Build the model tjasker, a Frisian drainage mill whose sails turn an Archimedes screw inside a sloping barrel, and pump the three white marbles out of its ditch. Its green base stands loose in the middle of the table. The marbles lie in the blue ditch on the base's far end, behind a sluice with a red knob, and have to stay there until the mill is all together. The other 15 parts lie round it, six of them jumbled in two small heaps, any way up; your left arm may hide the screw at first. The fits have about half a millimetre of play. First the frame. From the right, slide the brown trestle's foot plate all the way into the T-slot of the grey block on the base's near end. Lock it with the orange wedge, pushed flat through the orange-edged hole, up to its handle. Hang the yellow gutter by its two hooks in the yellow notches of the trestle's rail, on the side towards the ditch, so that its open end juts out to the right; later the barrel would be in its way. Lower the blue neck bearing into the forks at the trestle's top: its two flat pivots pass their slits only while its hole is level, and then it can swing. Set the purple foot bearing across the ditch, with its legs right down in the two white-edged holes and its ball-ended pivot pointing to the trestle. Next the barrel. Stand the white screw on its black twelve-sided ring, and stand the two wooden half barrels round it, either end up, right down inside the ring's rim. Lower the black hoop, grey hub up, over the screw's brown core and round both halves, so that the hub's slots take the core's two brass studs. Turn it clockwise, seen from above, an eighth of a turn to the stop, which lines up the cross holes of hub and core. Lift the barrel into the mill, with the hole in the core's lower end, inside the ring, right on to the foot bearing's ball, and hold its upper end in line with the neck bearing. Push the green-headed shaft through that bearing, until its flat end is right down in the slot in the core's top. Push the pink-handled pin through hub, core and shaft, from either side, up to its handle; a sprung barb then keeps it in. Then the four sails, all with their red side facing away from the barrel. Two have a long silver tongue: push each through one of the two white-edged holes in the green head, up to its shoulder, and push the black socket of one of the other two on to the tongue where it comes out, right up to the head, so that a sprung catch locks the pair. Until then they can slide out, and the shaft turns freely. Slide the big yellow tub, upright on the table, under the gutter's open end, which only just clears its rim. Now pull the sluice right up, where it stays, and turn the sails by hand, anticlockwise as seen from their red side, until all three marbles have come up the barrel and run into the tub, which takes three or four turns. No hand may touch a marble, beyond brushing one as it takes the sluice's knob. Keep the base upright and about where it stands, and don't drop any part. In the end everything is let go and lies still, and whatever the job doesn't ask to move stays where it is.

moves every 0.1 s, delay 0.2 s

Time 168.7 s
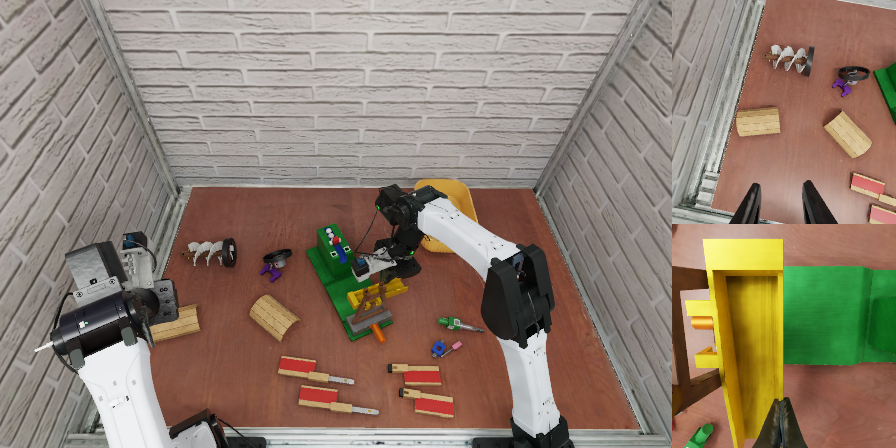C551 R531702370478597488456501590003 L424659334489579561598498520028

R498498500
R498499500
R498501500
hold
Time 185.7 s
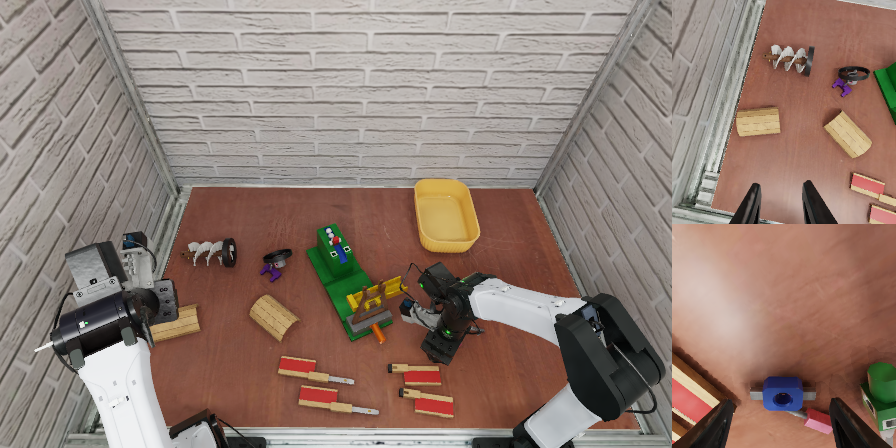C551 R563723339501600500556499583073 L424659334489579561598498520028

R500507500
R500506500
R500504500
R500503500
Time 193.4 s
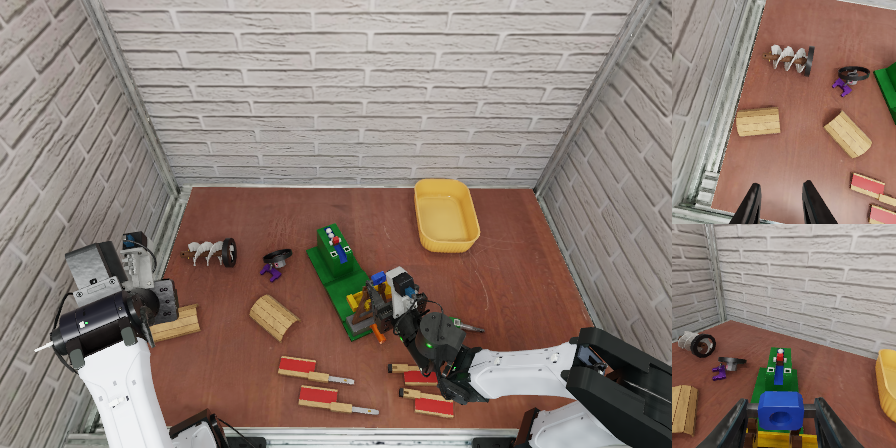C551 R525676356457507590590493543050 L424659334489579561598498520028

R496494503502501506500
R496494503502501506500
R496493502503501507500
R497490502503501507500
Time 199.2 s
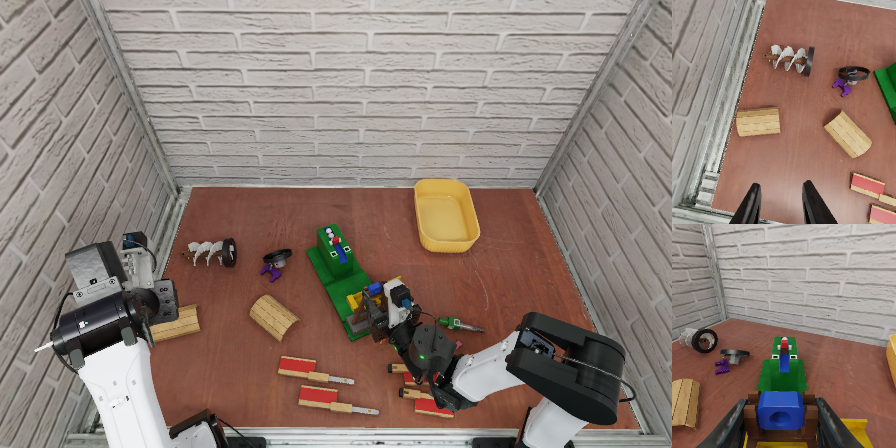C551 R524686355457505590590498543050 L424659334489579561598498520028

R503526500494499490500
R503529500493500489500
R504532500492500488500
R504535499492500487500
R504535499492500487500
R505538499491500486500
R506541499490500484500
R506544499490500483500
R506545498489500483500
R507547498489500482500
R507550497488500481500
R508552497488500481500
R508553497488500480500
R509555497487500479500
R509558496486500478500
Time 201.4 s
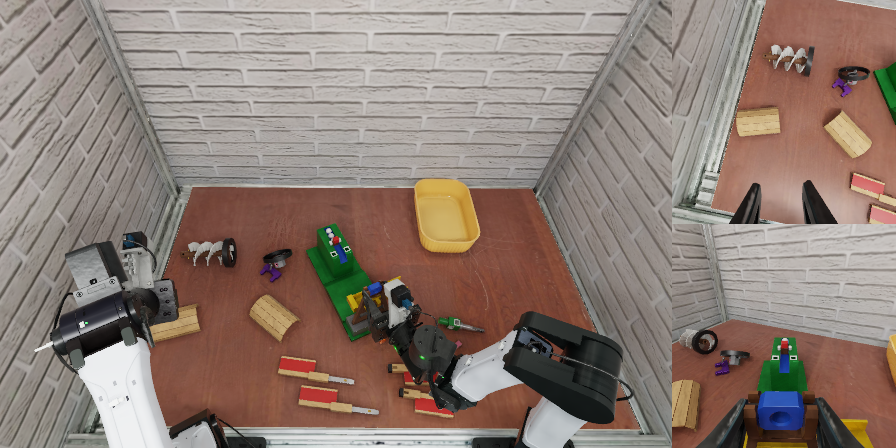C551 R524686355457504590590499543050 L424659334489579561598498520028

R501504501
R501505502495501496500
R501505502490500494500
R501506502486500492500
R500507503483501490500
R499507504483501490500
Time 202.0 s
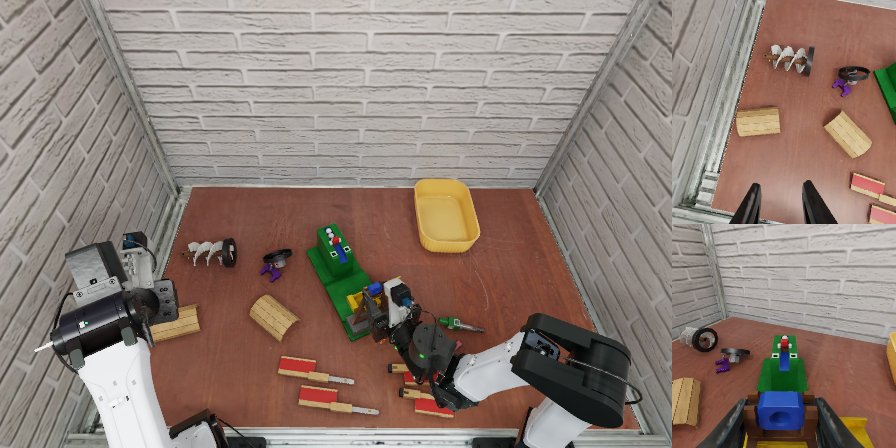C551 R524686355457508590590499543050 L424659334489579561598498520028

R500507503482500490500
R501508502482500490500
R500508501481499490500
R501508500486499492500
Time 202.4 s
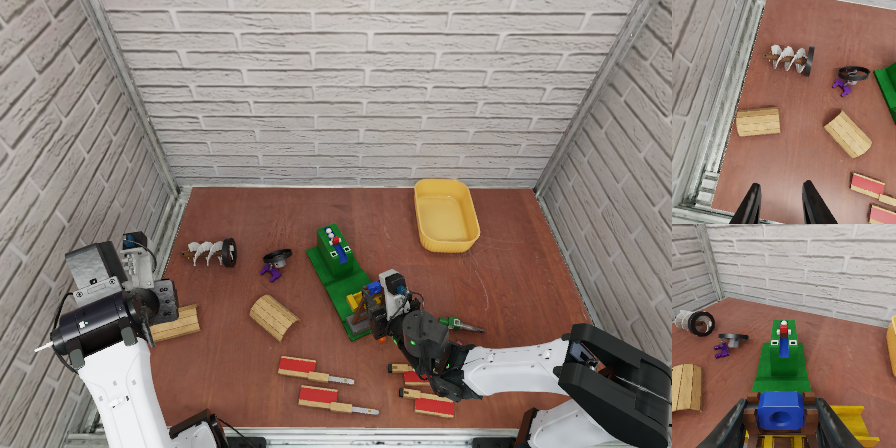C551 R524685356459524588591499542050 L424659334489579561598498520028

R501507499490499495500
R501507499493499497500
R501506499494499497500
R501506499495499497500
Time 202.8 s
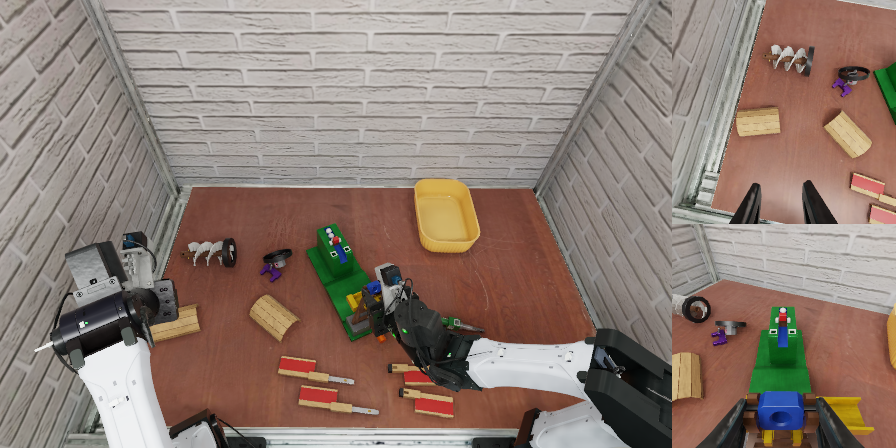C551 R523686356461534586591498542050 L424659334489579561598498520028

R501506499495499498500
R501506499496499498500
R501506499497499498500
R501506499497499498500
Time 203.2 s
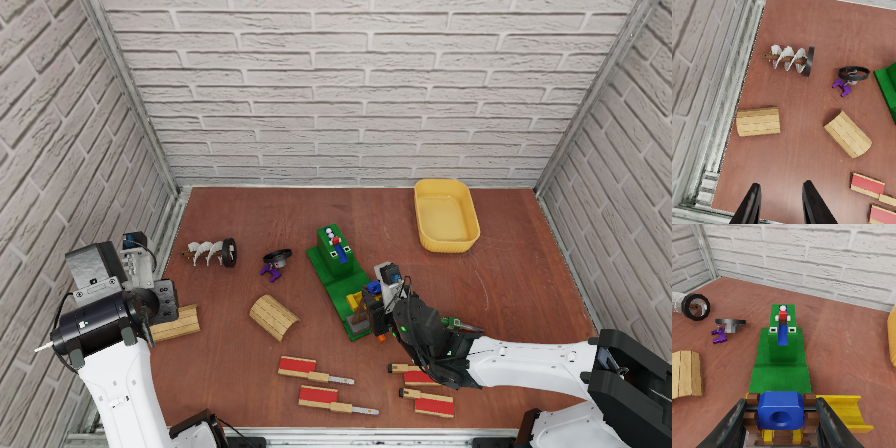C551 R523686356462536585591498542050 L424659334489579561598498520028

R501506499
R501506499498499499514
R501506499499500499512
R501504500500500499508
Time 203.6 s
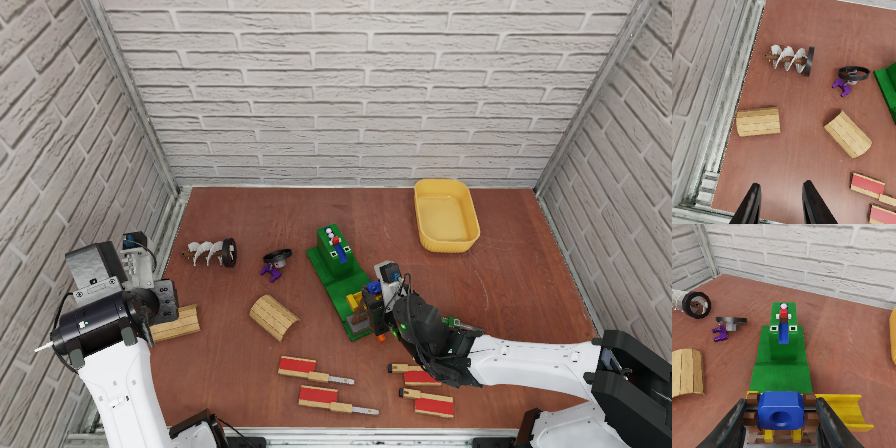C551 R523686356461538584590499543052 L424659334489579561598498520028

R502499502
R502496503503502500500
R502496503503502500500
R502495503503502500500
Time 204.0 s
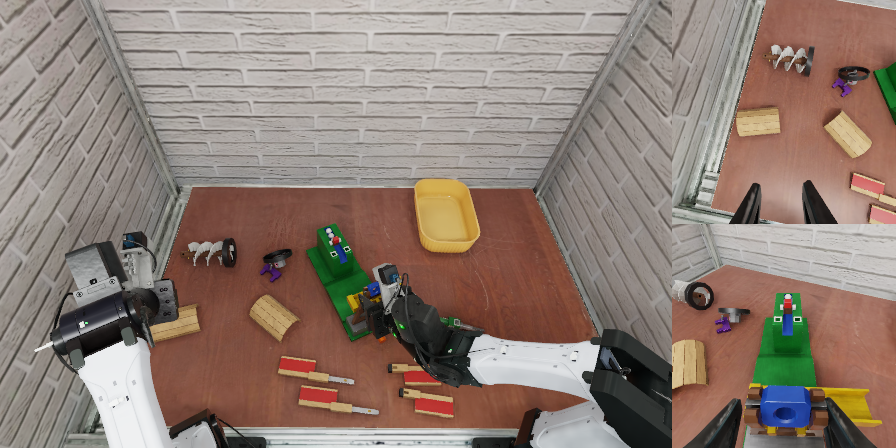C551 R523688355460541582590499545060 L424659334489579561598498520028

R502495503503502500500
R501495502503501500500
R501496501
R500498501
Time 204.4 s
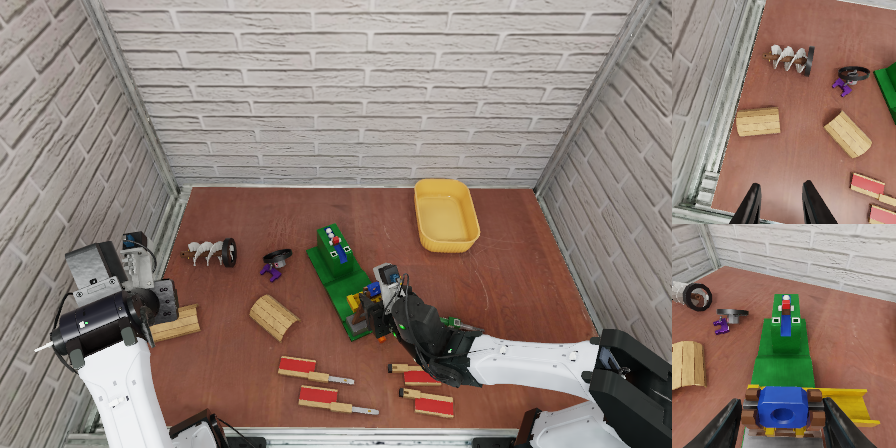C551 R523688356460540582590499544060 L424659334489579561598498520028

hold
hold
hold
hold
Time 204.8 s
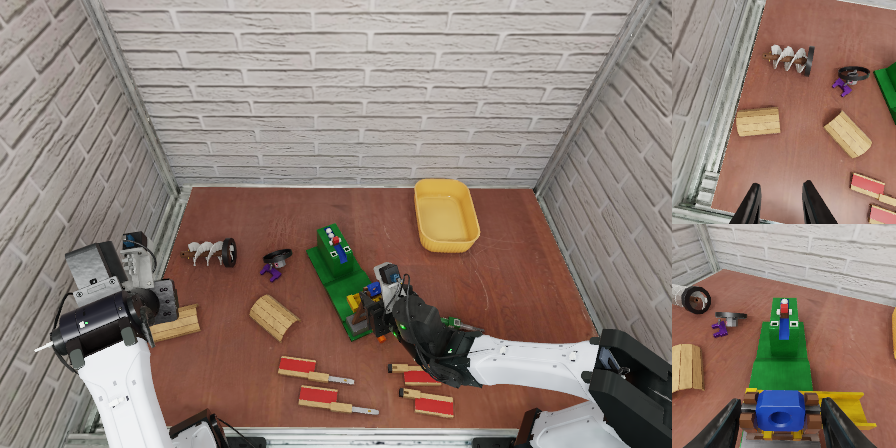C551 R523687356461539583590498543060 L424659334489579561598498520028

R501498494 L500504509499503500540
R503496488 L501508519498507500540
R507494482 L501513531498512501522
R509491477 L502519540498515501500
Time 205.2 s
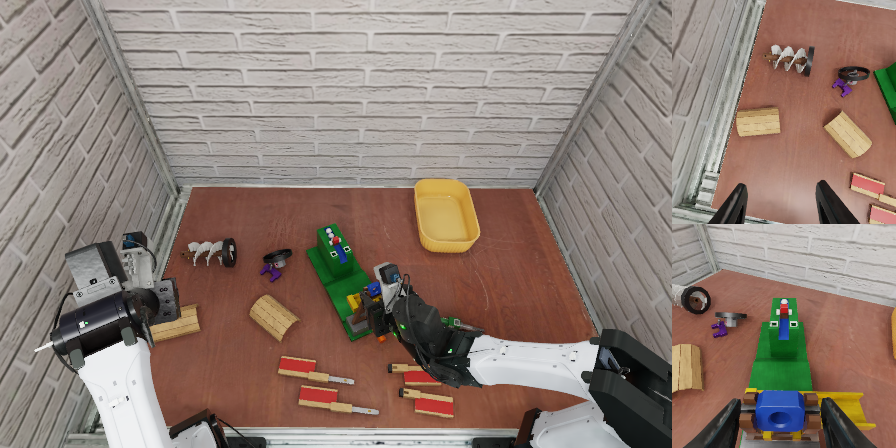C551 R524687356461539584590498543060 L424659334490579561598498519057

R509491478499501501500 L503520541499516501500
R508494476496503499500 L507521541500516502500
R507497472493506497500 L509520541500517502500
R507498469491507495500 L511520541501517502500
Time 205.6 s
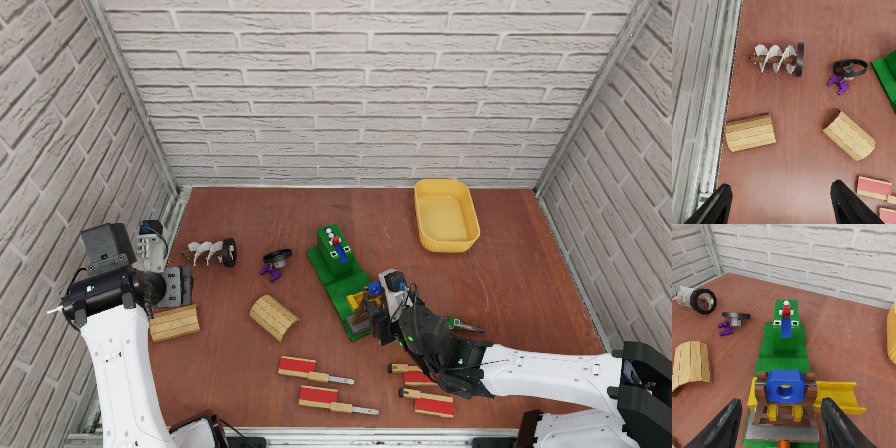C551 R525684350460537584590497544060 L424666345498583556600498507069

R509491473492509495500 L512524539500517501500
R513487477494511494500 L514527537501517501500
R516487478495512493500 L517528536501517501500
R526488491495513491500 L519529534501517501500
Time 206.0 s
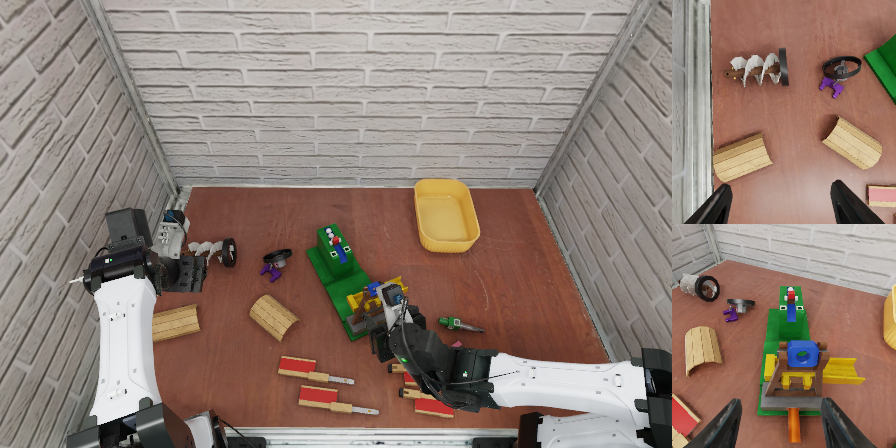C551 R525683341465544583591496541060 L427673357506584554600499491069

R537487505494514490500 L520530533500517500500
R544487514494514489500 L521530531500517500500
R547488520493513491500 L523532529500517500500
R547490521492511492500 L525533526500517500500
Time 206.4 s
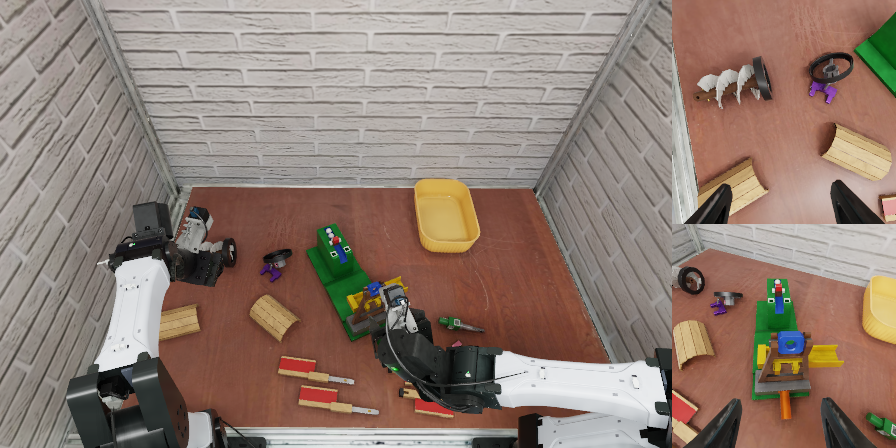C551 R529679338476550583594490533060 L432683367514585551597499475069

R545493521491509492500 L526534524500516500500
R542494517490506493500 L526536521500516500500
R540493514490504494500 L527537519500516500500
R540493512489503495500 L528537517500516499500
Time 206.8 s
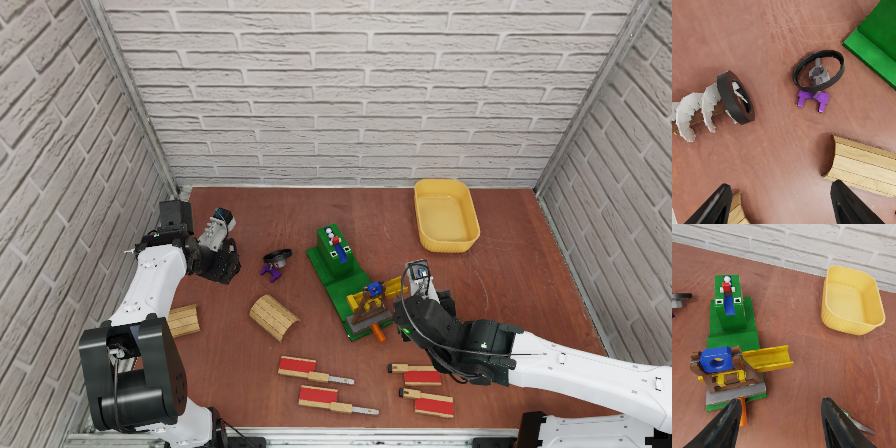C551 R543676348493556583597485518060 L438693375521586546592499460069

R540492508489503497500 L526534514500515499500
R540491505489502498500 L525531511500514499500
R540492502489502498500 L523528508500513499500
R540491499489501499500 L519522505500510499500
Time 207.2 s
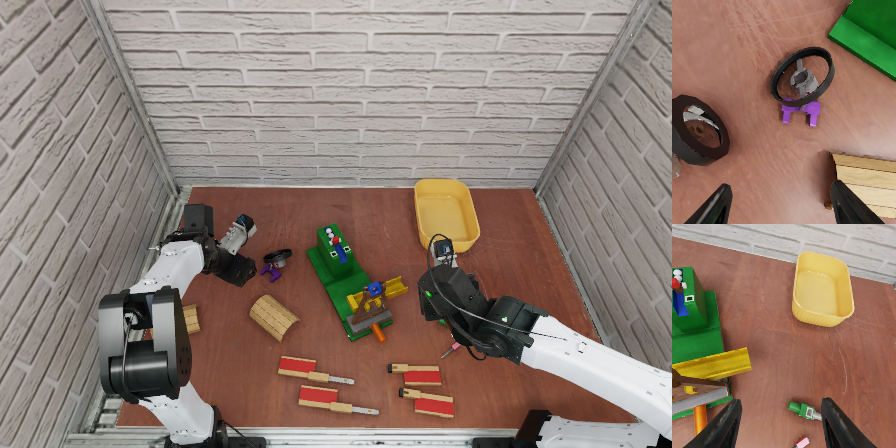C551 R557674354504562578598482510060 L445704380526587541585499448069

R540491496489501500500 L516518502500508499500
R540490494490501500500 L513515501499507498500
R539489489490501501500 L510512500499505498500
R538489486490501502500 L508510498498504498500
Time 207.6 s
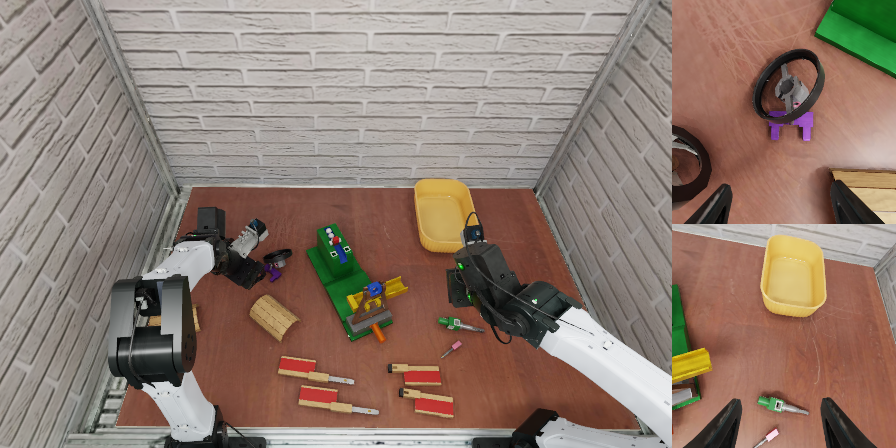C551 R572672357510569572598482503060 L449709383529587540581500441069

R537489484490501503500 L506507498499503498500
R536488480491501504500 L506506497499503498500
R534488476492501505500 L506506497498503498500
R532488473492501505500 L506507496498503498500
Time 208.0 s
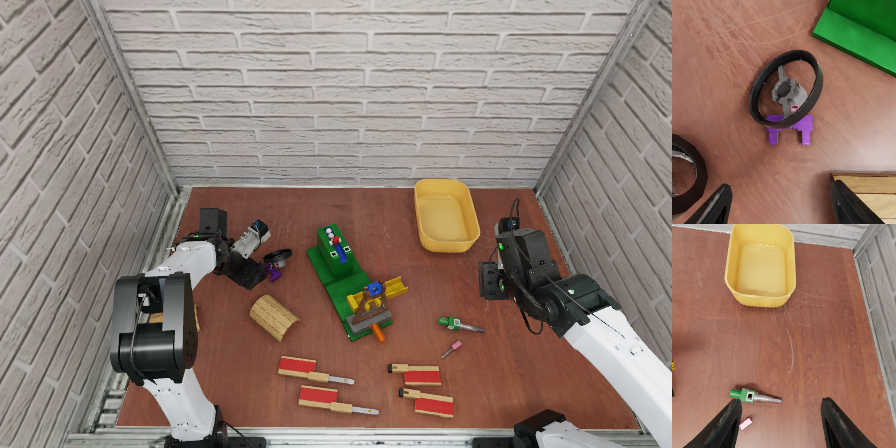C551 R587669356515574566598483497060 L450711383530587540580500439069

R529487470493501506500 L505507496498502499500
R525486467494500507500 L504505496
R521487467495500507500 L502503498
R511490472496498506500
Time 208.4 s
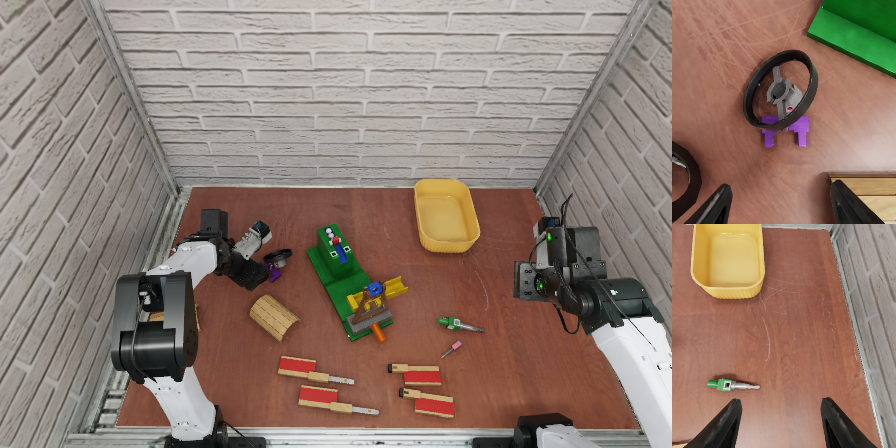C551 R601665351518578560598486489060 L451712383532587538578499438069

R504491475497497506500
R500493477497497506500
R501491478498498506500
R499490480499498506500
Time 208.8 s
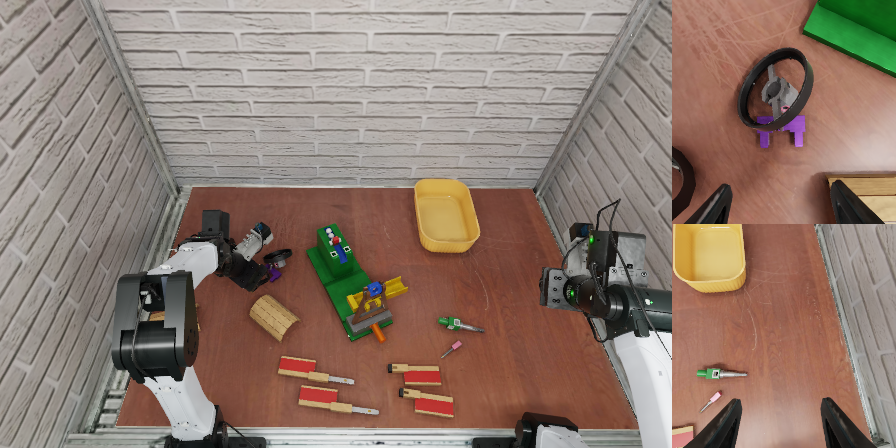C551 R609663344519580558598489484060 L452712382532587538578498437069

R497491482500498506500
R495493484500497505500
R494493485500497505500
R494493486500498504500
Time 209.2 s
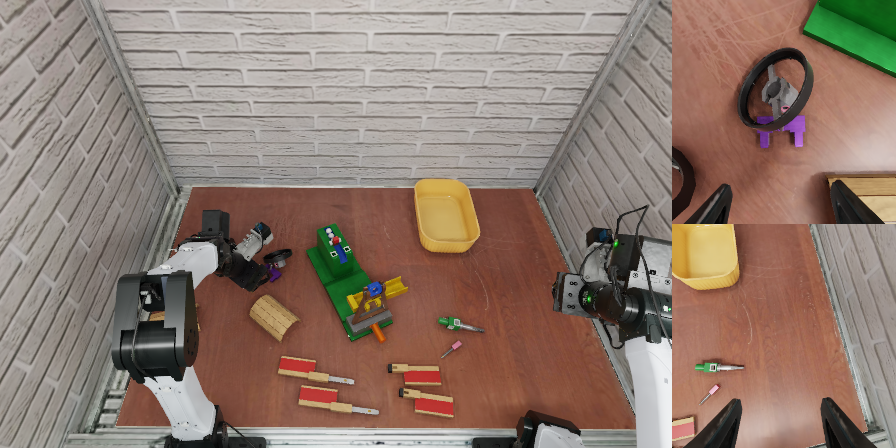C551 R613661340518580557598491481060 L452712382532587538578498437069

R494492487500498504500
R494492487500498504500
R493493489501498504500
R492494491501497504500
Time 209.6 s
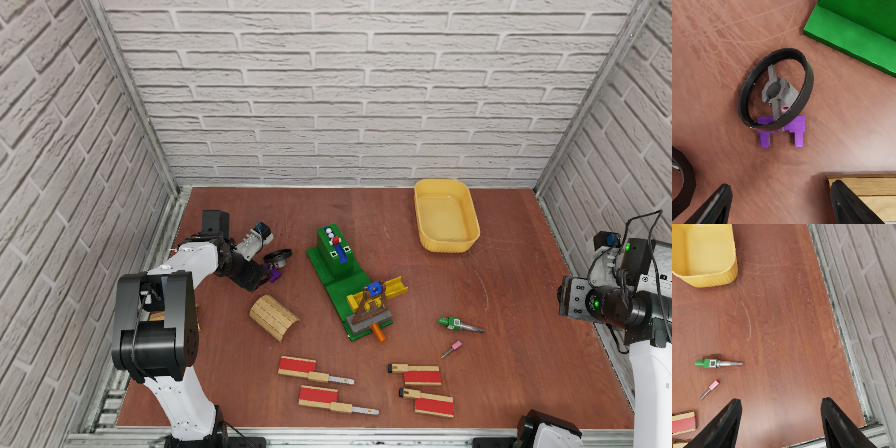C551 R614660338517581556598492481060 L452712382532587538578498437069

R490495493501497504500
R491496493500497504500
R491496494500498503500
R491496494500498503500
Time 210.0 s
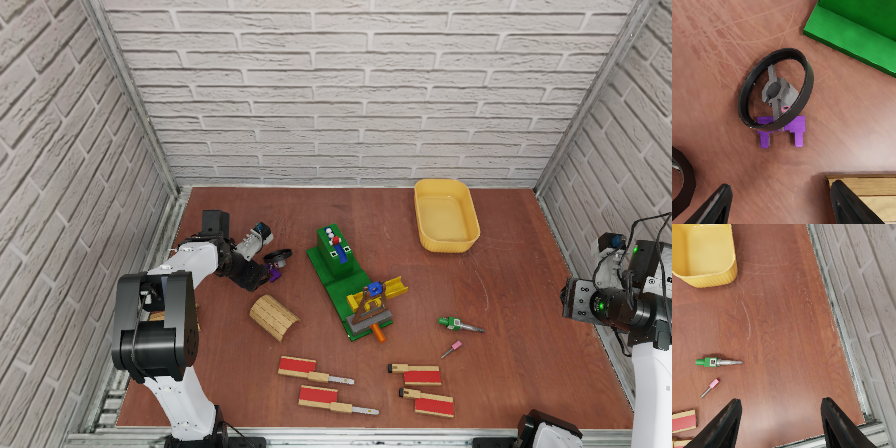C551 R614659337517581556598493481060 L452712382532587538578498437069

R492496495501498503500
R495497496
R496499498
hold
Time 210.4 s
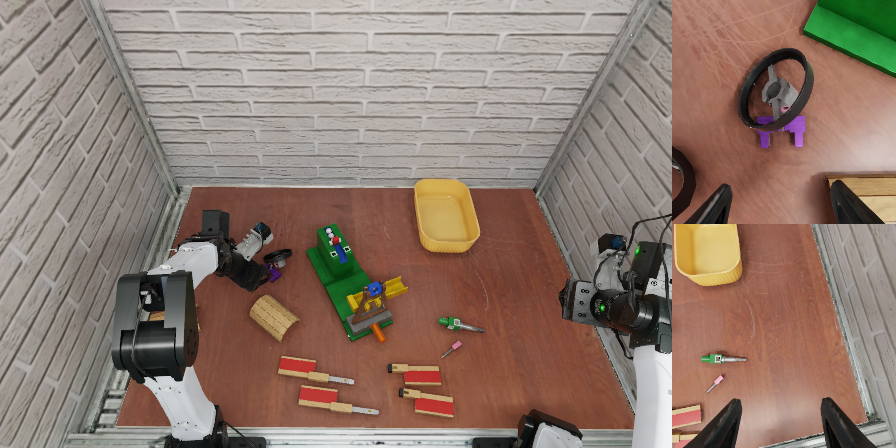C551 R613659335514581557598495482060 L452712382532587538578498437069

hold
hold
hold
L503509504
